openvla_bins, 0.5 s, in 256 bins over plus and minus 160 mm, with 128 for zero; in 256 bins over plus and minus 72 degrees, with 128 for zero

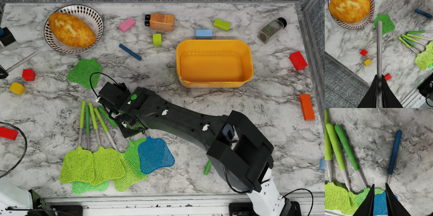R -79 50 844, -9 20 98, 89 -42 17, 21. L -422 -92 732, 24 15 96, 65 71 -27, 8. Camera 850, 2 -36 -93

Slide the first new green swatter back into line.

110 136 122 128 122 112 61 128 128 128 128 128 128 0
